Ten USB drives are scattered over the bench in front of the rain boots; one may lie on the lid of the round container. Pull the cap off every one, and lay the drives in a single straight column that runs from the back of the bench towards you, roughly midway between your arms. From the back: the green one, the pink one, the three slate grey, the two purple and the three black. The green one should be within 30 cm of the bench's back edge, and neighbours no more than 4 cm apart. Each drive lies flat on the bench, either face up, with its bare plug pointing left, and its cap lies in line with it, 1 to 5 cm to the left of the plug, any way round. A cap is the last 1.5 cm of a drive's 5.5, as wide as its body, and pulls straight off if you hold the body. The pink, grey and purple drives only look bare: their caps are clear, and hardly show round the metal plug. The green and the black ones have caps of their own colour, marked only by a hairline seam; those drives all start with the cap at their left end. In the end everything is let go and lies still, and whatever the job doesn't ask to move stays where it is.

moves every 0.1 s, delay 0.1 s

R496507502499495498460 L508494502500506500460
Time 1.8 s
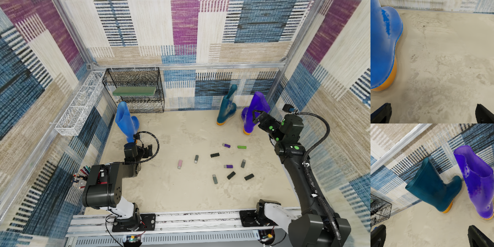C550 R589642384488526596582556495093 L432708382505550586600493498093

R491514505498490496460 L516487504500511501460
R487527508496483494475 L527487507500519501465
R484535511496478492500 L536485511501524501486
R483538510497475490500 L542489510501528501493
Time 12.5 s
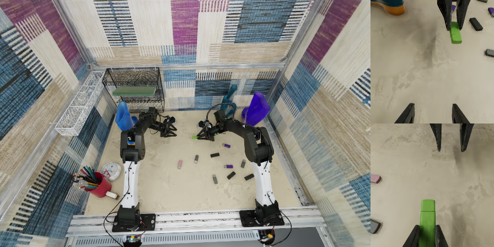C550 R514708396416554498498501600017 L483708405584554501502500400041

R479516522 L512516504
R479518523501501498490 L513517503
R481517519 L512517503
R484513518 L509516504498498501500
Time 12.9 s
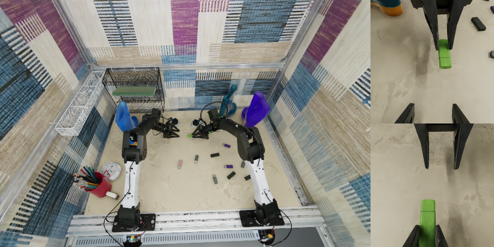C550 R507712401416554496497504600017 L487711405584554501501501400041

R488511515502502499490 L506516505498498501500
R491510514503502499490 L505518505498497501500
R493511512503502499490 L504521503497498502500
R494511511503503499490 L504523502496498502500
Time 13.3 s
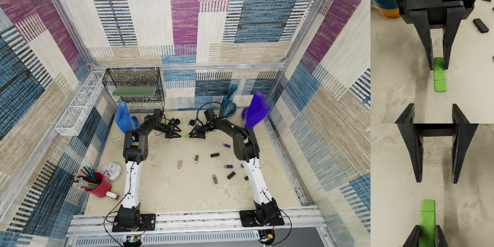C550 R503715403417555494496504600017 L490711405585553502501502400041

R494510511503503500490 L503522502496498502500
R493510512503502500490 L503521503497498502500
R492510512504502500490 L502521503497498502500
R494508512504502500490 L501520502497498502500
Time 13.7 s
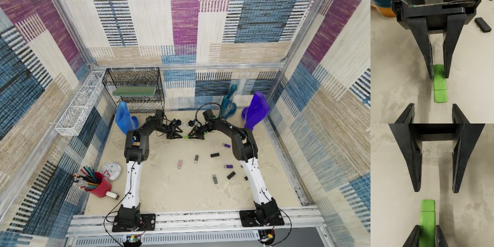C550 R501717403417555494496505600017 L492713405585553502501502400041

R497505510504502500490 L500520501496498502500
R498502511505502500490 L498518500496498502500
R498502512505502500490 L498517501496498503500
R498502512505502500490 L498516500496498503500
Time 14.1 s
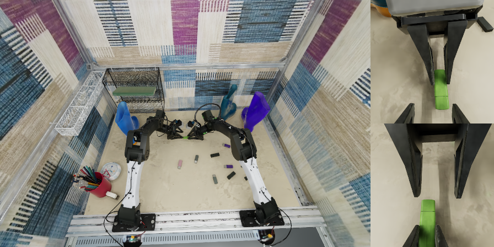C550 R501718403417555493496506600017 L492714406585553502501502400041

R498502512505502500490 L498516501496498502500
R499502511505502500490 L498516501496498502500
R499503511504502500490 L497516501496498503500
R499502509504502500490 L497516501496498503500
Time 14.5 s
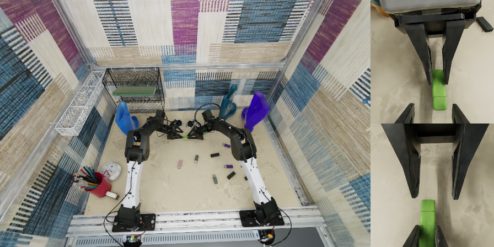C550 R501718404417555494496505600017 L492714406585553502501502400041

R499502509503502500490 L498516501496498502500
R499501508503502500490 L498516501496498502500
R499501507503502500490 L497516501496498503500
R499501507503502500490 L497516501496498503500
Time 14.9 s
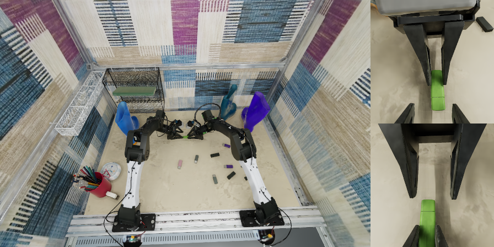C550 R500719404417555495497505600017 L492714406585553502501502400041

R499501507503502500490 L498516501496498502500
R500502507503501500490 L497516501496498502500
R500502506503501500490 L498516501496498503500
R500502506503501500490 L498516501496498503500
R499502506503501500490 L497515501496498502500
R500502506503501500490 L497515501496498502500
R500502506503501500490 L497515501497498503500
R499502506503501500490 L498515501497498503500
R499502506503501500490 L497516501496498502500
R500502506503501500490 L497515501496498502500
R500502506503501500490 L497515501496498503500
R500502506503501500490 L497516501496498503500
R499501506503501500490 L497515501496498503500
R499502506503501500490 L497515501496498502500
R500502506 L498515501497498502500
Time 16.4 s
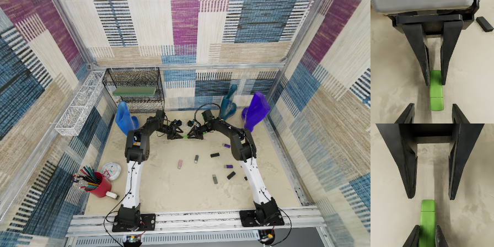C550 R500719405417555495497504600017 L492715406585553502501502400041

R500502505 L497515501497498503500
R500501505 L497515501496498503500
R500502505 L497515501496498503500
R500502505 L497515501496498503500
R500501505 L499517501497498502500
R500502505 L501520500497498502500
R500502505 L501521500496498503500
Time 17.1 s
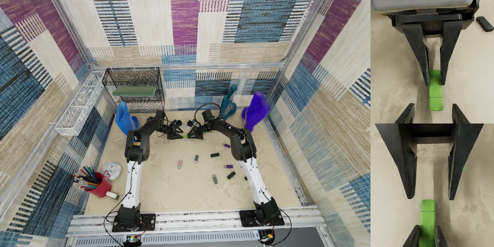C550 R500719405417555496497504600017 L493715405585553502501502400041

R500501505 L502520500496498503500
R500502505 L501519501497498503500
R500502505 L500518502497498503500
R500501505 L498518501497497503500
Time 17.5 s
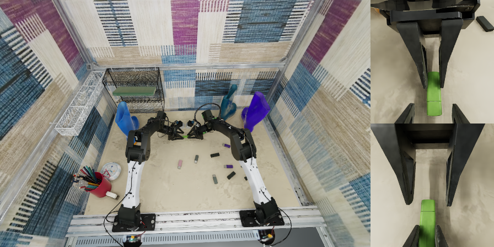C550 R500719405417555496497504600017 L494716405585553501501501400041

R500502505 L497518501497497503500
R500502505 L497518501496497503500
R500501505 L497514503497498503500
R500502505 L497513503498498503500
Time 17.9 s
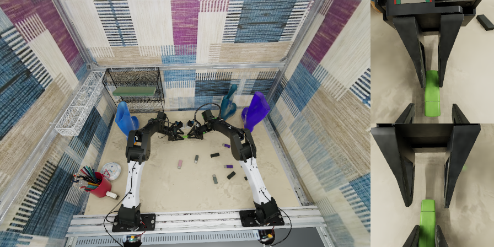C550 R500719405417555496497504600017 L494717405585553501501500400041

R500502505 L497513503498498503500
R500501505 L497513503498498503500
R500501505 L497513503498498503500
R500501505 L497513503498498503500
R500502505 L497512503498498503500
R500502505 L498509503498498502500
R500502505 L498503503
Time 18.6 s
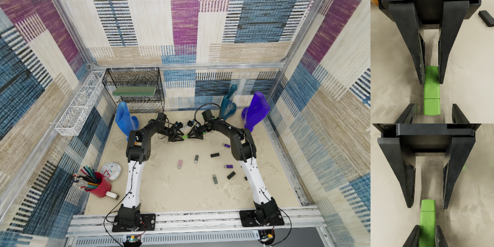C550 R500719405417555496497504600017 L494720404584554501502498400041

R500502505 L499499504
R500501505 L499498504
R500501505 L499498504
R500501504 L499498504
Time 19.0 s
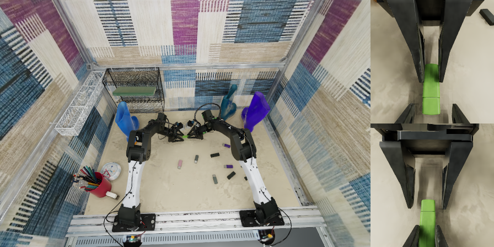C550 R500719405417556496497503600017 L494721404584554501503497400041

R500501504 L499499503
R500501504 L499499503
R500501503 L499499503
R500501503 L499499503
R500501503 L499499503
R500501503 L499499503
R500501503 L499499503
R500501503 L499500502
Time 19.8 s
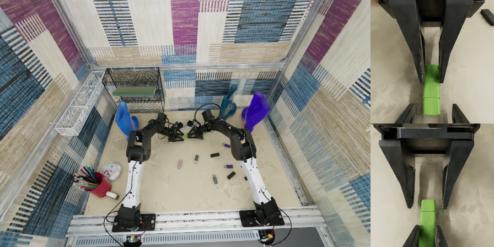C550 R500719405417555496497503600017 L494721405584554501503498400041

R500501502
R500501502
R500501502
R500501502
R500501502
R500501502 L499498500
R500501502 L499495500
L499495500
L500495500
L500495500500500500468
L499495500500500500468
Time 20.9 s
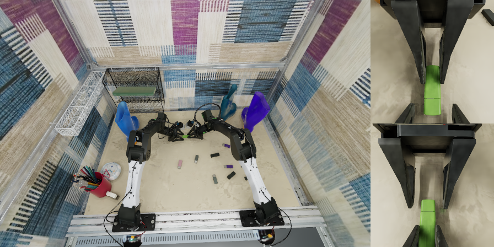C550 R500719406417556497497502600017 L494720405584554502503498400026

L499495500500500500483
L499496499500500500493
L500496499500500500493
L500496499500500500493
L496496499
L492496498
R500501500 L487496498
R500502500 L483497498
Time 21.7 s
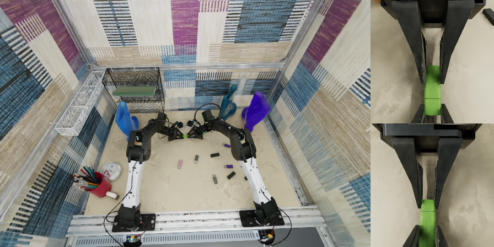C550 R500719406417555497498502600017 L493720406584555502503499400016

R500504500 L479499498
R502506501 L477500499
R503506501 L479500499
R503506500 L484500499
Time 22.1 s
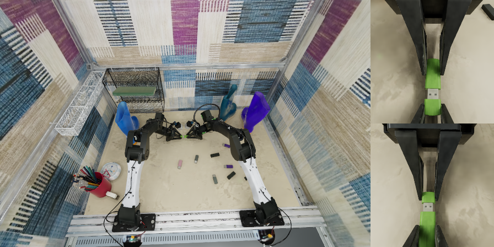C550 R499720406417555497497501600017 L489721406583556502504499400016

R503506499 L489501497
R503505500 L492501496
R503504500 L492501496
R503506499 L491501497
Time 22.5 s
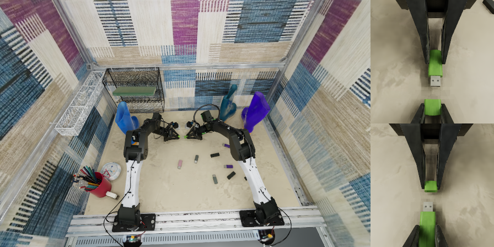C550 R499721406417555497497501600017 L485722406583556503504499400016

R503507499 L490500498
R503506498 L493499498
R503505498 L495498497
R503504498 L498497496
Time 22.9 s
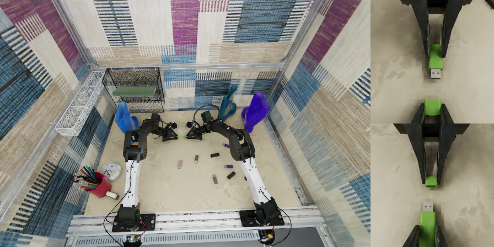C550 R499722406417555497497501600017 L483723406583556503504499400016

R504504498 L498497496500502498490
R504504498 L498497496
R504504498 L498497497
R503504497 L498497497
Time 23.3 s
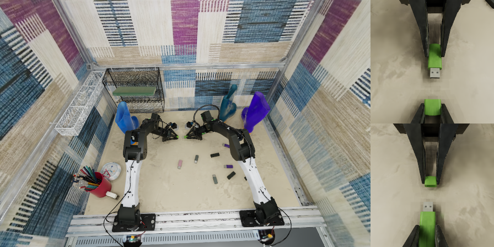C550 R499722406417555497497500600017 L483723406583556503503500400016

R503504497 L498497497
R503504497 L498497496
R503504497 L498497496
R503504497 L499497497
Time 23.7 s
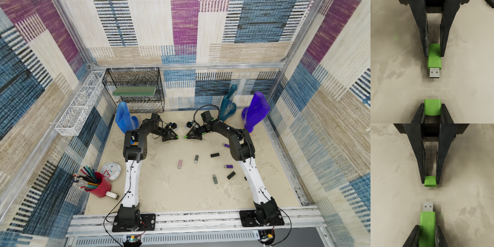C550 R499722406417555497497500600017 L483723406583556502503500400016

R503504497 L499497497
R503504497 L499497497
R502503497 L499497497
R502503498 L499497497
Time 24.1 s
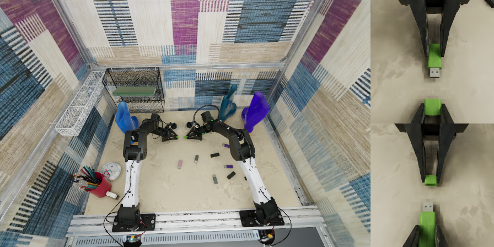C550 R499722406417555497497501600017 L483723406583556502503500400016

R502503498 L499497497
R502503498 L499497497
R502503498 L500497498
R502503498 L500497498
R502502498 L501498498
R501502498 L501498499
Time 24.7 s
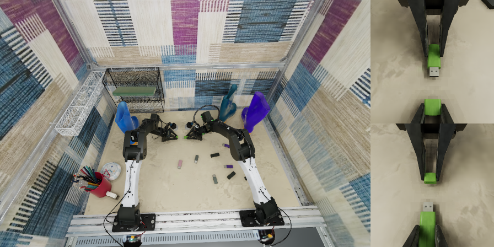C550 R499722406417555497497501600017 L482723406583556502502499400016

hold
hold
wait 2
L501499499
R500500500 L500500499
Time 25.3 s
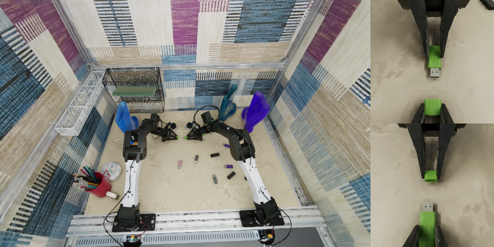C550 R499723405417556497497502600017 L483722406583555502502499400016

R500501500 L500502499
R500502500 L500503499
R500503500 L500504499
R500503500 L500505499
R500503500500500500519 L500504499500500500520
R500503500500500500519 L500505499500500500520
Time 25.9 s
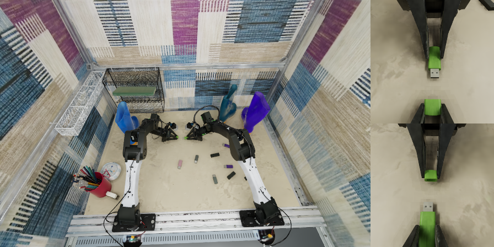C550 R499723405417556497497502600019 L483722406584555501502499400018

R500502500500500500515 L500505499500500500516
R500502500 L500505499
R500502500 L500504499
R500502499 L500504499
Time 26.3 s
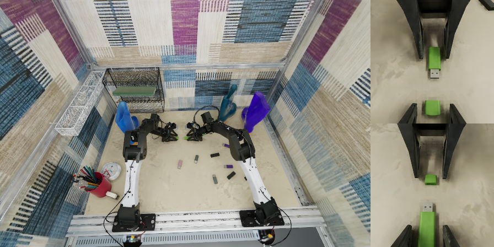C550 R499723405417556497497501600035 L483722406584555501502499400035

R500495500 L500497499
R500488500 L500489499
R505471500 L495472499
R510453500 L490454499
R521451491 L498452495501494499500
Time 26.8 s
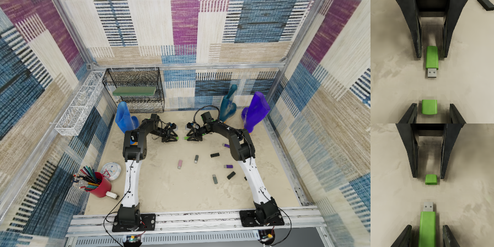C550 R500723405417556496498503600035 L482722405583555500502497400035

R528450484503500502500 L508454491503488499500
R531453478505499503500 L517462486503484500500
R520461483506498503505 L525469489506482500515
R509469490506497504505 L531478489508481501515
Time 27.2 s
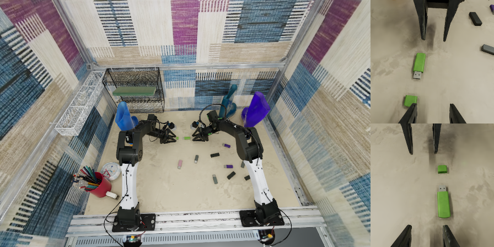C550 R510716400419558496500508600036 L482714397584555505512491401038

R502474494506497504500 L533483487508479502508
R499476495505497504500 L523482501509482502500
R497474497505497504500 L519478504511480501500
R496471500506498504500 L517477500511477501500
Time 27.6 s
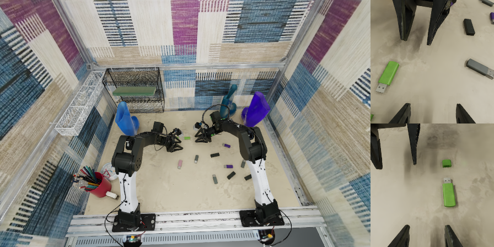C550 R513716398419558496500508600039 L492714386581556514524490403049

R496471500506498504500 L517480490509476501500
R496471500506498504500 L520476487510475501500
R496472500506498504500 L518474488511472500500
R497473500505498504500 L510475495511474499500
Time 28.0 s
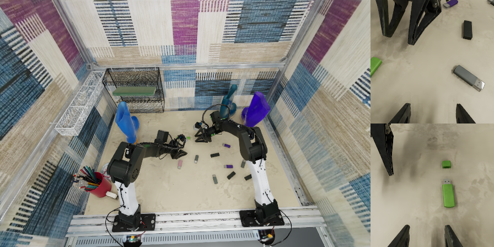C550 R513715398419558496500507600039 L497715375575560527540491409049

R497474500505498504500 L505475495511471498500
R497474500505498504500 L501475493511467498500
R496474500505498504500 L498476498510472498500
R496474500505498504500 L497473496511471497500
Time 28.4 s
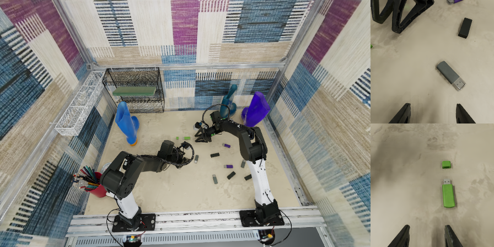C550 R513715398419558496500507600039 L500715364566562542557494418049

R497474500505498504500 L492473497511468496500
R497474500505498504500 L485477487510464497500
R496474499505498504500 L485476483510463496500
R496474499505498504500 L479477489510461496500
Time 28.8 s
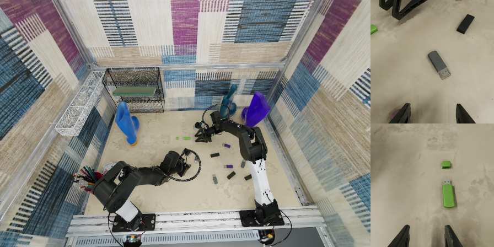C550 R513715398419558496500506600039 L499715354554563555572498431049

R497474499505498504500 L474480492510459496500
R496473500505498504500 L475482501509466496500
R496473500505498504500 L473491504507469496500
R496472500505498504500 L472497506507472496500
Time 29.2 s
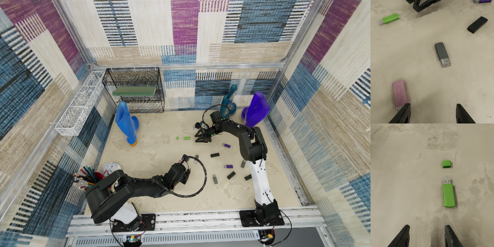C550 R513716398419558496500507600039 L496713348536561571589501454049

R496472500505498504500 L474500505507474497500
R496472500505498504500 L479501503507478497500
R496472500505498504500 L485495506507482497500
R496472500505498504500 L489493508508485496500
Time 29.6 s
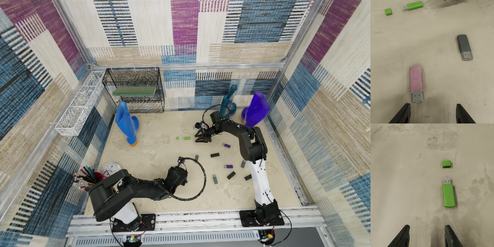C550 R513715398419558496500506600039 L491717346524562575594503467049

R497475500504498504500 L492492510508488496500
R497484499503498502500 L493495509508489496500
R498495499 L494494509508490496500
L494493510508490496500
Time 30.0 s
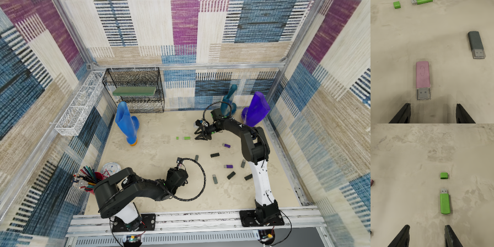C550 R512708398417555498499501600039 L489720347519562576596503473049

L495492510508491496500
L496490509508492495500
L496488509508492496500
L496486508508492496500
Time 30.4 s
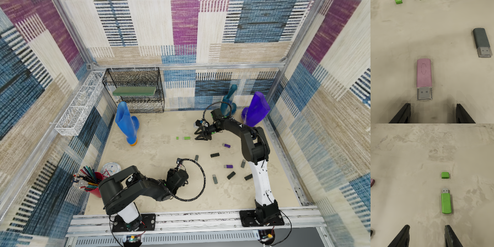C550 R512709398417556497498502600040 L489722347518562577597503475049

L496486508508493496500
L496486508508493496500
R499502500 L496486508508493497500
R500503500 L496487508508493497500
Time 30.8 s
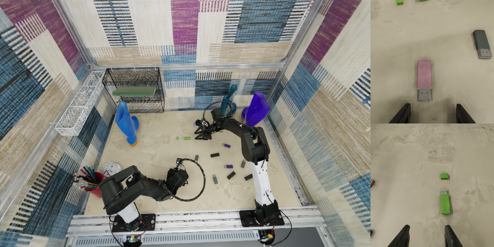C550 R512708398417555498498501600040 L489722347518561577597502476049

R500503500 L495487508508493497500
R500503500 L496487507507493497500
R500504500 L496487507507493497500
R500504500 L495487507507493497500
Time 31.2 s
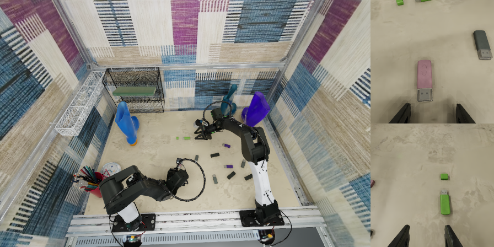C550 R512708398417555498498501600040 L489722348518561577597502476049

R500504500 L495487507507494497500
R500504500 L495487507507494497500
R500504499 L496487507507494497500
R500504500 L497486507507494497500
R500504500 L497486507508494497500
R500504499 L497486507507494497500
R500504499 L496486507507494497500
R500505499 L496486507507494497500
R500505499 L496487507507494497500
R500505499 L496487507507494497500
R500505499 L496486507507494497500
R500505499 L497486507507494497500
R500504499 L497486507507494497500
R500504499 L496487507507494497500
R501504500 L496487507507494497500
R501504500 L496487507507494497500
R501504500 L497486507507494497500
R501504500 L497486507507494497500
R501504500 L497487507507494497500
R501504500 L494490512507493497500
R501504500 L492494516507493497500
R501504500 L492498518507493497500
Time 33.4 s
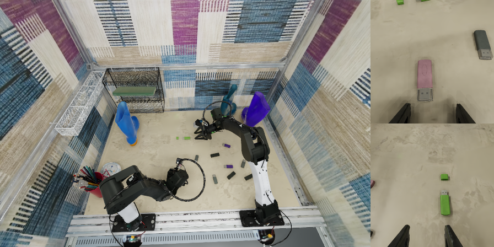C550 R512707398417555497498501600040 L488723348517561577597502477049

R500504500 L493499518508494497500
R501504500 L495500513507496498500
R500503500 L495503508505496499500
R500502500 L493505504503497500500
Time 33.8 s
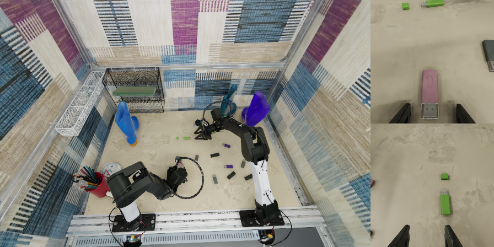C550 R512708398417555497498502600040 L488723352517557581598500480049

L492505501502497501500
L491506499501497502460
L490506498500497503460
L491506497499497503478
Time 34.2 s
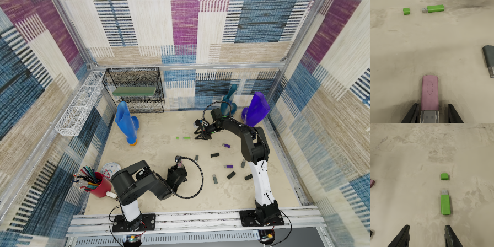C550 R512708398417555497498502600040 L488723354517554583598499481025

L491506496499498502491
L491505496499498502491
L491506496499498502491
L491491497499497503490
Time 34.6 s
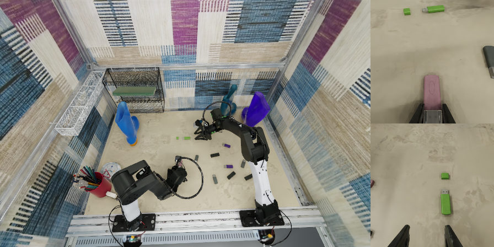C550 R512708398417556497498502600040 L488723354517554583598499481019

L491476497499497503490
L492461497499497503490
L495464500501497501490
L497465510502505500490
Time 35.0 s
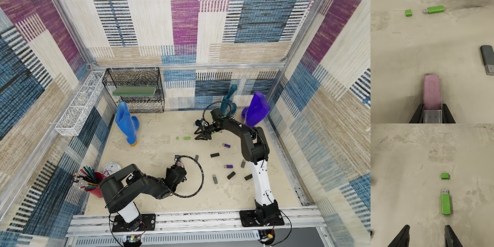C550 R512708398417556497498502600040 L487717352517557581598500479019

L496472515501513501490
L497476525502520501490
L504477531505525499490
L511482533506530499490
